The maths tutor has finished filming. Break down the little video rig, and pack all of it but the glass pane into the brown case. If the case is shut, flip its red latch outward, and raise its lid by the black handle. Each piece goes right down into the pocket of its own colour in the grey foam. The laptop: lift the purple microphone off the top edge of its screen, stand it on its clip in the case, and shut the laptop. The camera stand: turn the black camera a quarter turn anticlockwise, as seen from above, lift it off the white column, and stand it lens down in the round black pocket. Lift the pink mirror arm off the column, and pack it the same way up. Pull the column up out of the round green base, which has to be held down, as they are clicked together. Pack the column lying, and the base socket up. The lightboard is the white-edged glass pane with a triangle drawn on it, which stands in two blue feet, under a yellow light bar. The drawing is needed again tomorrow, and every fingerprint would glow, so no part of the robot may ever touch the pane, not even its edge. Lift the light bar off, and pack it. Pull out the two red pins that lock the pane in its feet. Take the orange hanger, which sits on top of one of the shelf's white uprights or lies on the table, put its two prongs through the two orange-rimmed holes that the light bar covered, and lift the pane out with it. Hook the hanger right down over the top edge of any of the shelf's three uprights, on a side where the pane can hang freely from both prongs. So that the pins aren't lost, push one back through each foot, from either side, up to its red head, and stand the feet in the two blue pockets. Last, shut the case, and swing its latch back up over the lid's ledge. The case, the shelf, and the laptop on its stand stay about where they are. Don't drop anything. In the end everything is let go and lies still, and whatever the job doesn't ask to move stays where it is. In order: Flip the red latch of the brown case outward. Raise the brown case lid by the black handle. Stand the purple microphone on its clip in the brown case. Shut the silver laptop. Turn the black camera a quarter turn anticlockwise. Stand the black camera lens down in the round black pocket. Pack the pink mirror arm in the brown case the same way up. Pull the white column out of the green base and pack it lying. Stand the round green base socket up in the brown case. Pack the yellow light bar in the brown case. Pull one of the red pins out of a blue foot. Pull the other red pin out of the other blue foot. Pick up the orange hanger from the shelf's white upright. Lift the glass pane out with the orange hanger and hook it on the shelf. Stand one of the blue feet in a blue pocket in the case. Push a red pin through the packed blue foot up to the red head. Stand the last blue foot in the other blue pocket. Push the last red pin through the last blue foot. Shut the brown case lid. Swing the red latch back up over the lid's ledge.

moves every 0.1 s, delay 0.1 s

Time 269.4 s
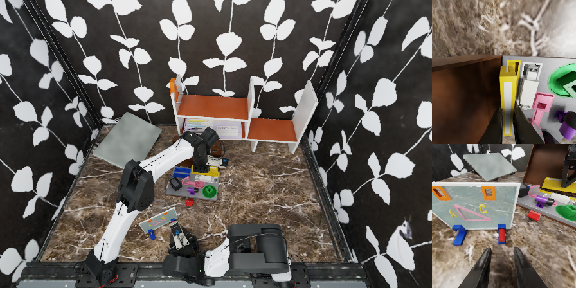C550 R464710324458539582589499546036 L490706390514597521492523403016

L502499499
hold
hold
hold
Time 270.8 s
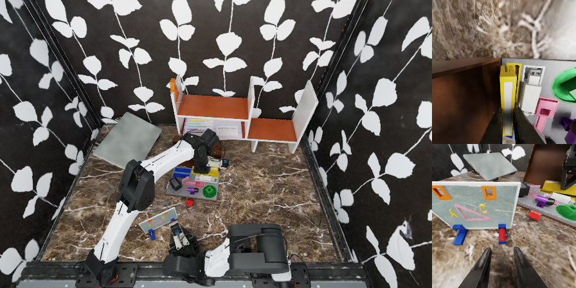C550 R464710324458539582589499546036 L491708391516596522491523403016

L500506497
L499507496
L499507496
L499506496
L500503498
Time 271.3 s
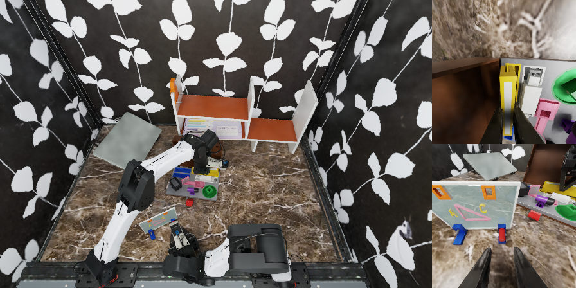C550 R464710324458539582589499546036 L491709390515596521491523403016

hold
hold
hold
L497501499501500500490
L495501499
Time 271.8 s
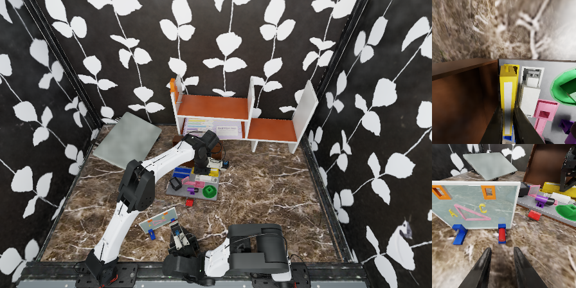C550 R464710324458539582589499546036 L491710390515597521490523403016

L493501497
L491501496
L489504489496500501490
L487506483493500502490
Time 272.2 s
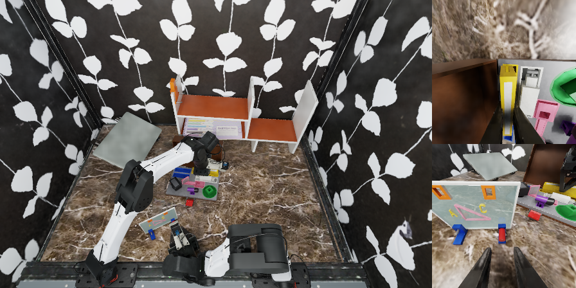C550 R464710324458539582589499546036 L491710390516596524489526404016

L488506484492500503490
L489506485490499503490
L490505487488499503490
L491504493489499503490
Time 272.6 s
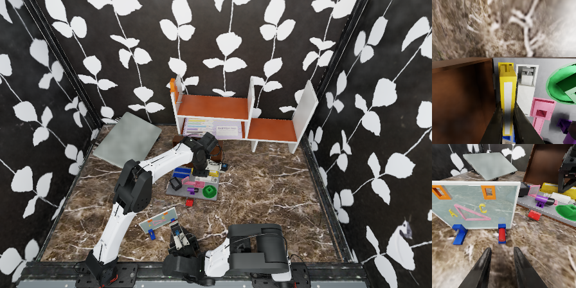C550 R464710324458539582589499546036 L490710388516596522488524404016

L491504497490498504490
L491503497492498503490
L493501496494499504490
L495501497496499505490
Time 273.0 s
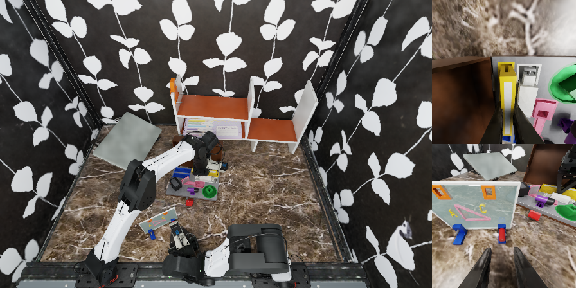C550 R464710324458539582589499546036 L490711389513598517488519403016

L495502497497499506490
L495503497498498507490
L497503499499498506490
L499503500499499505490
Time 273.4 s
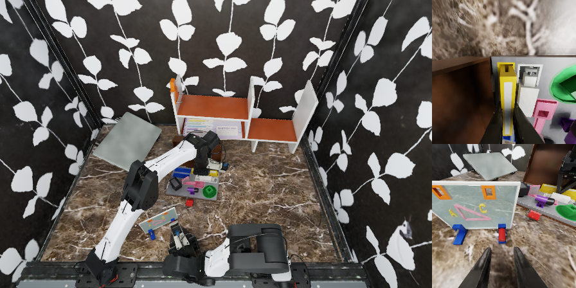C550 R464710324458539582589499546036 L490712389510598516487517402016

L501502501499499503490
hold
hold
hold
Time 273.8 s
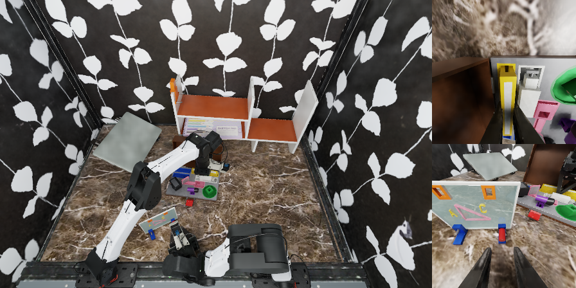C550 R464710324458539582589499546036 L490712389507599515487516402016

hold
hold
L499501499500500500514
L500500499500500500508
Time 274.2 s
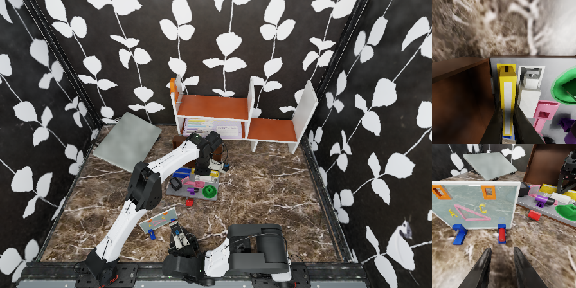C550 R464710324458539582589499546036 L490713389506599515487516402016

L500500499500500500507
hold
hold
hold
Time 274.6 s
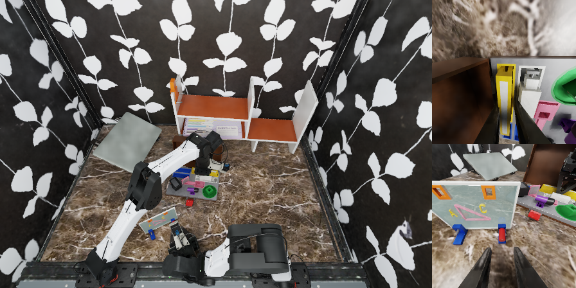C550 R464710324458539582589499546036 L490713389506599515487516402025

hold
hold
hold
hold
L499498500
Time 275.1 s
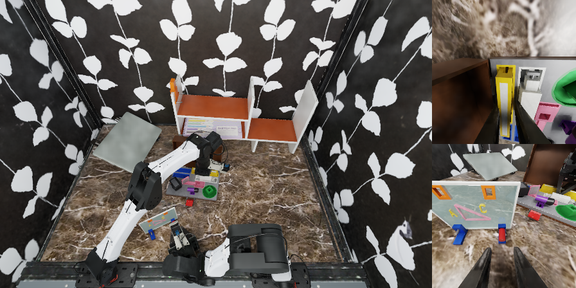C550 R464710324458539582589499546036 L490713389506599515487516402025

L499498500
L500497500
L500496500
L500496500
L500496500
L500496500
L500496500
L500496500
L500497500
L500497500
L500497500
L500497500
L500497500
L500497500
L500497500
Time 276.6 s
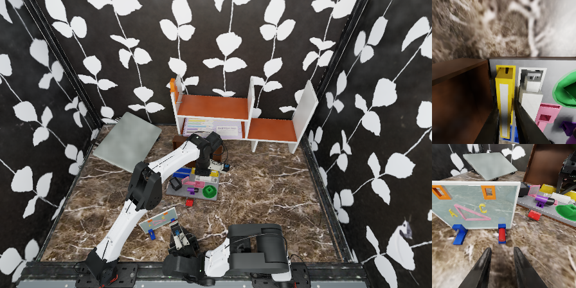C550 R464710324458539582589499546036 L490713389506599515487516402025

L500498500
L500498500
L500498500
R497502506 L500498500
R494504511500500501500
R491506512
R491509513501500501500
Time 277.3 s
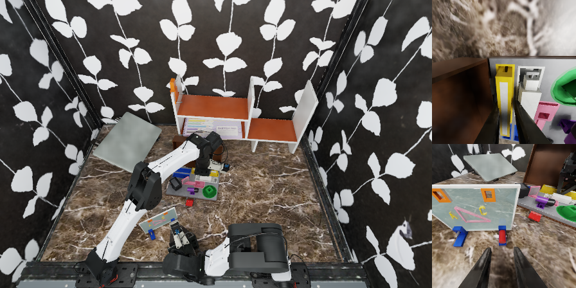C550 R464710325458539582589501546036 L490713389506599515487516402025

R490510510
R489507508
R489504507
R489503508
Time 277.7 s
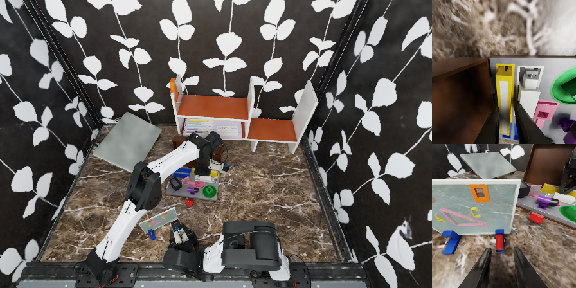C550 R463712328458538582589500545036 L490713389506599515487516402025

R489505508
R491506507
R492505505
R493504503
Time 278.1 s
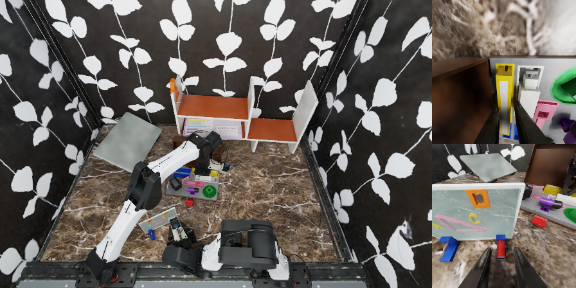C550 R461713330458538582589501545036 L490713389506599515487516402025

R494504502
R494504502
R495504502
R495505502
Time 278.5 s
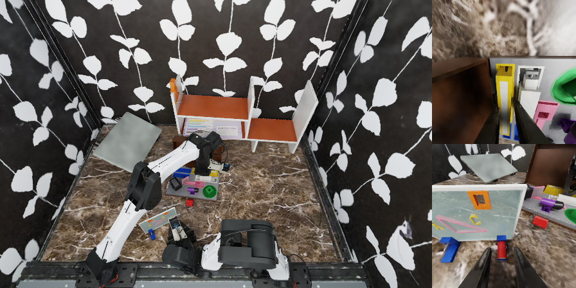C550 R461713330457538582589501546036 L490713389506599515487516402025

R496504501
R498502501
hold
hold
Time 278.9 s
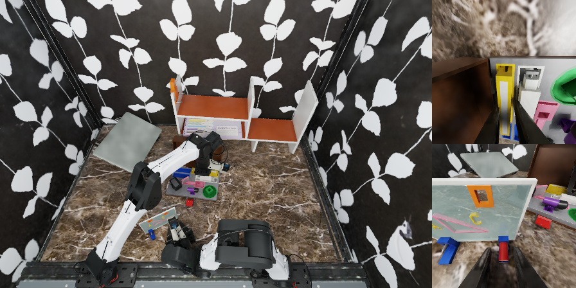C550 R460714331457538582589500546036 L490713389506599515487516402025

hold
hold
R500500500500500501464
R500500500500500501464
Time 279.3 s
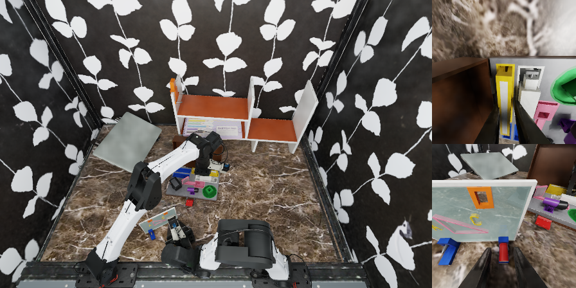C550 R460714331457538582589501546030 L490713389506599515487516402025

R500501500500500500478
R501501499500500500489
R501501499500500500489
R501501499500500500489
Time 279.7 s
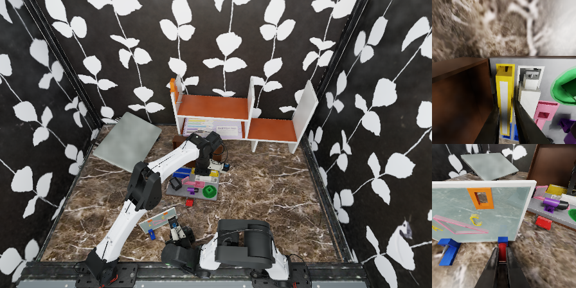C550 R460714331457537582589501546012 L490713389506599515487516402025

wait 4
R502500497
R503500495
R504500495
R505499493
R507499489
R509499486
R510499485
R510499486
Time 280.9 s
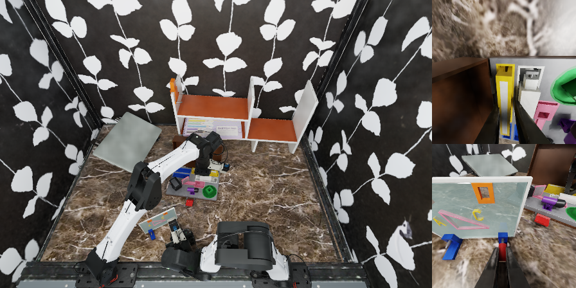C550 R460714329457536583589501545012 L490713389506599515487516402025

R509499488
R509499489
R509499489
R509498488
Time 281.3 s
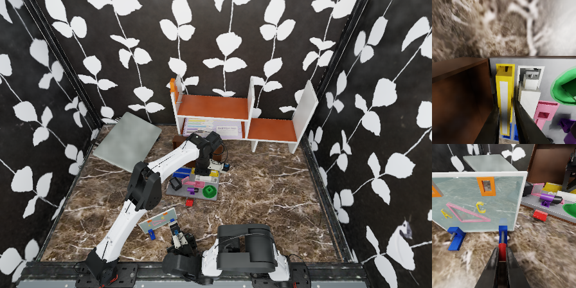C550 R462714326457536583589501545012 L490713389506599515487516402025

R508498490
R507498493
R506497497
R506497498
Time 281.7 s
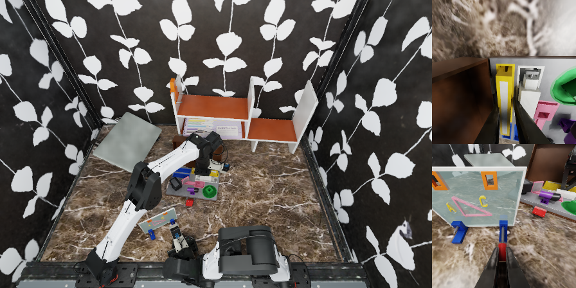C550 R463714323457537583589501546012 L490713389506599515487516402025

R505496499
R503495499
R500495499
R500497499
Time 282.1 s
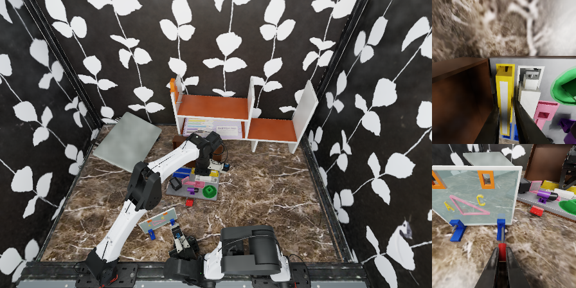C550 R464714323458538582589500546012 L490713389506599515487516402025

hold
hold
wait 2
R515502504497506497490 L498490497499500501500
R529504508494511493490 L495481494498500501500
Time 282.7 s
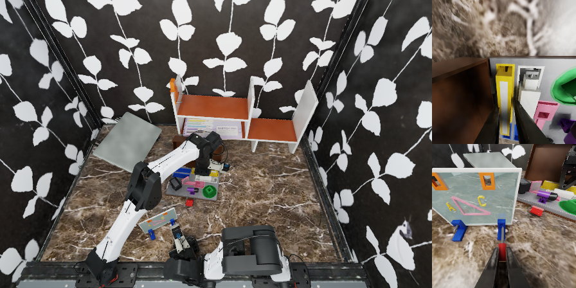C550 R464714323458538582589501545012 L490713389506599515487516402025

R535501512493514493490 L495466496501501499510
R537499515493516494490 L495456497504501497510
R532500515494515495490 L495451500506501495507
R526499516495514497490 L485454493505499496500
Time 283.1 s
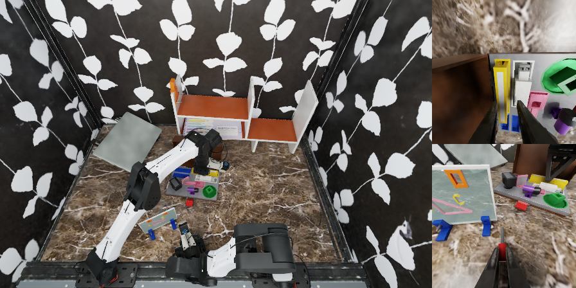C550 R473713324468546583593500536012 L489707388507599515487516402033

R520497515496512499490 L474466483501497499500
R516495515497512500490 L466478476498496501500
R511497513498510501490 L465484478498492502500
R506500511498508501490 L464486480497489502500
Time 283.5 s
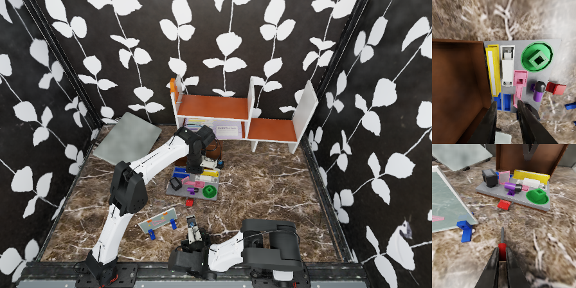C550 R480713328478550584597500525012 L481697380507599514488515402034

R505502510499507501490 L466486481498487501500
R503507508499505500490 L466487481496483502500
R502511505499503499490 L466489480495479502500
R501513504 L470491482494475503500
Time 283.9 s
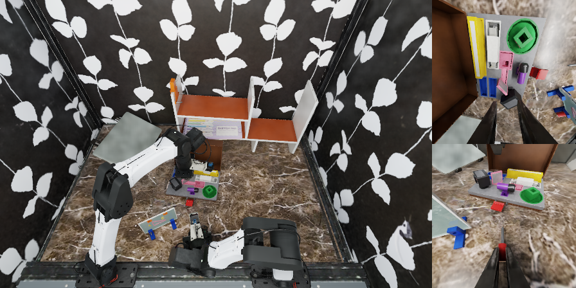C550 R481713330482551584598502520012 L471694373503599510500510400034

R500514503 L473494482493474503500
R501513503500501497490 L476494483492473503500
R502513503500501497490 L476495483492472504500
R502511503500501497490 L475495482492472504500
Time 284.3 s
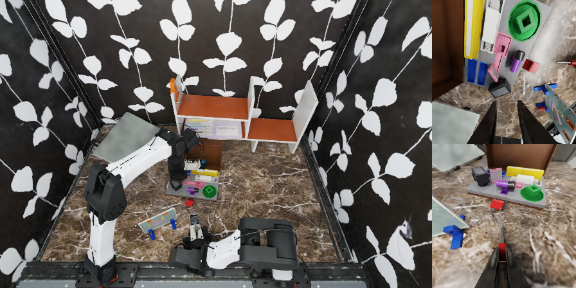C550 R481715330483551584598502519012 L464693368499600503523503403034

R502510503500501497490 L475495482492472504500
R503509503500501497490 L475495481491472504500
R502509503500501497490 L476495482491472504500
R503509503500501497490 L476496481491473504500
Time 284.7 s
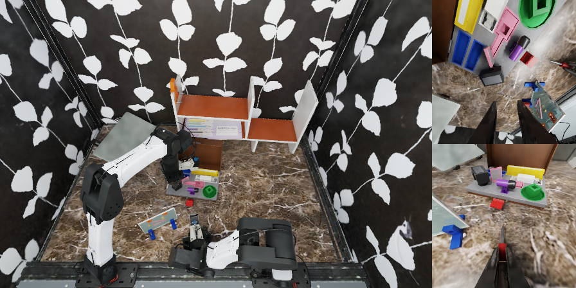C550 R481715330483551584598502519012 L458692364497600495548497412034

R502507503 L477497480491473504500
R501503502 L477497479491473505500
R501503501 L478497480491473505500
R501503501 L479498480491473505500
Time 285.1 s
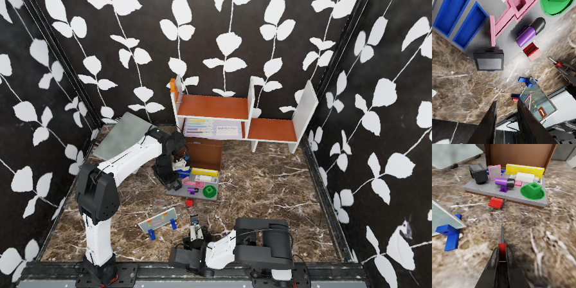C550 R482717331484551585598501518012 L452693359496599485568492428034

R501503500 L479499480491473505500
R501503500 L479500480491473504500
R501503499 L480500480491473504500
R501503499 L481500480491473504500
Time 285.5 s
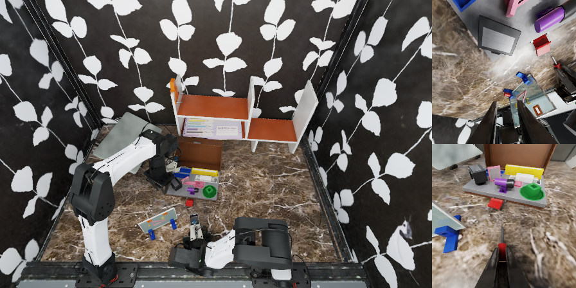C550 R482717331484550585598501518012 L447694354498597476585489449034

R501503499 L482500481491473505500
R501503499 L483501481491473505500
R501503499 L484502481490473505500
R501503499 L485503481490473505500
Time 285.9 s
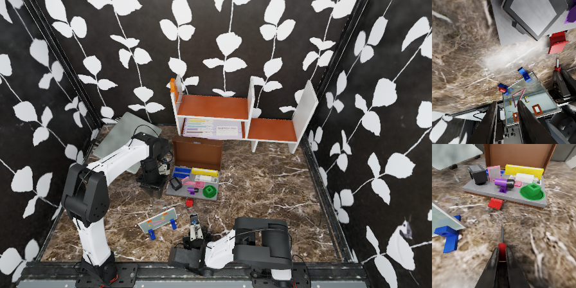C550 R482717331485550585598500518012 L441697348504594467597488477034

R501503499 L486504482491473504500
R501503499 L487505482491473504500
R501503499 L489505484492473504500
R501502499 L491506486492474504500
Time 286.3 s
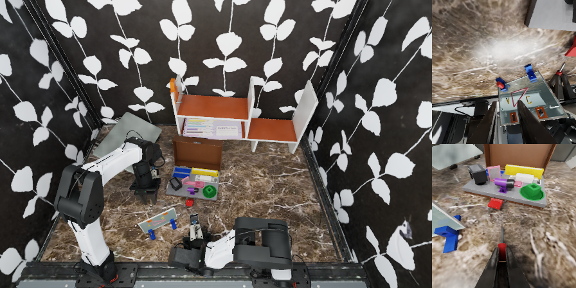C550 R482717331485550585598500518012 L438699343509591460599490501034

R501502499 L492507486492474504500
R501503499 L493508487492474504500
R500502499 L493508488492476504500
R500502499 L495505491494481504500
